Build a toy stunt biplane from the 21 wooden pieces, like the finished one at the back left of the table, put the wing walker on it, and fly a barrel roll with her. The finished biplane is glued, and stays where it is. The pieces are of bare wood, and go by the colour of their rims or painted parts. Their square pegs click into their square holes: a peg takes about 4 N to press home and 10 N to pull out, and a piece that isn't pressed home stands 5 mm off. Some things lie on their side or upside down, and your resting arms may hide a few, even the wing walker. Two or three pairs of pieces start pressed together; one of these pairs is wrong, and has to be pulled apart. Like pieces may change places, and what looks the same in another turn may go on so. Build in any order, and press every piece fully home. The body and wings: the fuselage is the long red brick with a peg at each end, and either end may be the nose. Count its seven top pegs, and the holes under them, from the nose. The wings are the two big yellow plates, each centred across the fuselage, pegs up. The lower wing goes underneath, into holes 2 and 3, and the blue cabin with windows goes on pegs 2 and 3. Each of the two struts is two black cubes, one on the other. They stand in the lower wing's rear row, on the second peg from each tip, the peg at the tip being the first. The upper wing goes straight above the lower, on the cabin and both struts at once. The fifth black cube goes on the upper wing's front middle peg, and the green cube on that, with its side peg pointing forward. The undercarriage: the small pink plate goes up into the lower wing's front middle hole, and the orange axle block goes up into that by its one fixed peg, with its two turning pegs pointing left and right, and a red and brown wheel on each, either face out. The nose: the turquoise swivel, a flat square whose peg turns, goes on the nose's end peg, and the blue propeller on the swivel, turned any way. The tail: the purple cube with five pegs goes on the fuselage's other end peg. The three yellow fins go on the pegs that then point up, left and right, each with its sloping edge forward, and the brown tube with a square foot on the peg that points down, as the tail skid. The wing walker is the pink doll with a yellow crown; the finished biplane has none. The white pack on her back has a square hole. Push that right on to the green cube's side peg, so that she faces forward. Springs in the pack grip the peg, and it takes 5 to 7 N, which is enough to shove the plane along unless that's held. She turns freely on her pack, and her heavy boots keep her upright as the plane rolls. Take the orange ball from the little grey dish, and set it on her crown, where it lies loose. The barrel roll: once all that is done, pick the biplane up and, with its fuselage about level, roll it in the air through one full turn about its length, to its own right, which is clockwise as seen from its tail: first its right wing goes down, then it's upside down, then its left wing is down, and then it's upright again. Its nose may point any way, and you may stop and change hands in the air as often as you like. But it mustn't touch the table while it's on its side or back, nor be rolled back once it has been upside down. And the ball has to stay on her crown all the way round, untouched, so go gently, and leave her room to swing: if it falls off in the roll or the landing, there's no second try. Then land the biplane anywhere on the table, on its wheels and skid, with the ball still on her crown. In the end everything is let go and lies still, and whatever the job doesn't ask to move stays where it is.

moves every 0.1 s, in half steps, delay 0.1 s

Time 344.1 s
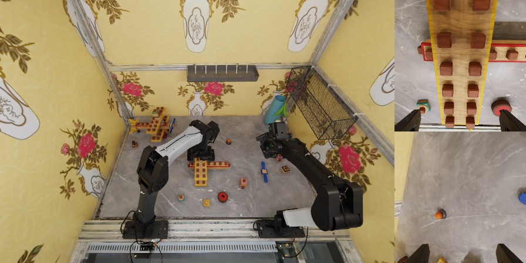C550 R585682379501582557539552424064 L501687360499600498600501499079

R582570456465522469500 L503488500
R572560456468520472500 L502488503
R576562448465520469500 L504490502
R581560441464520467500 L502494499
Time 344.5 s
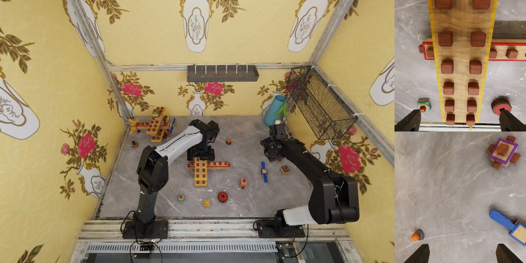C550 R594689376515587548536540416064 L502686360500600498600500499079

R573554447466518470500 L500498500
R577554439462518469500
R577550436461518467500
R570546437464516470500
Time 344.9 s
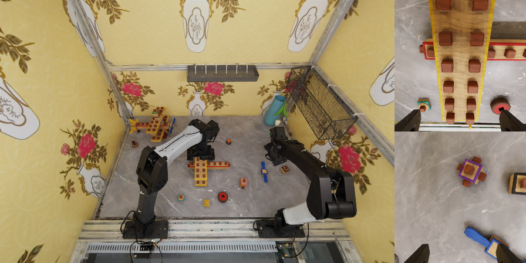C550 R603696371529589536533527409064 L501685360500600499600500499079

R566542435464516470500
R560534437466514473500
R557530440467512475500
R551528442467510478500
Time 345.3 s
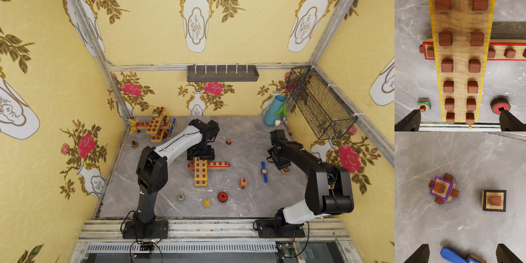C550 R609700367538588527530516406064 L501685360500600499600500499079

R542524449471508482500
R533524458475506484500
R530524464479504489500
R528526468481504489500
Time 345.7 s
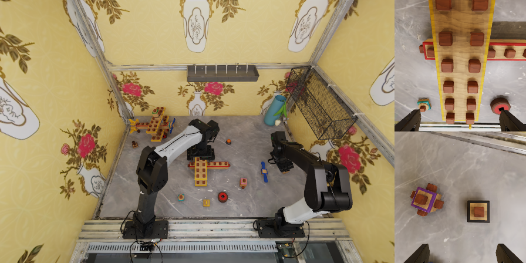C550 R613702363544587520528508404064 L501685360500600499600500499079

R529526475483504491500
R527524479485504491500
R526524482487502493500
R522520480487502493500
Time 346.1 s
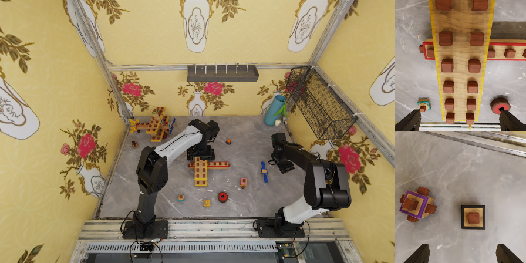C550 R615705363545587518527506404064 L501685360500600499600500499079

R519516480487502493500
R515512478487502493500
R514512476487502493500
R514512476487504493500
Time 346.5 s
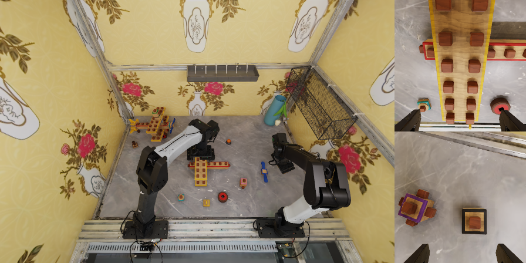C550 R616706363545587519527506404064 L502685360500600499600500499079

R514510476487504493500
R513508477488504494500
R508506481489502496500
R504504486492502499500
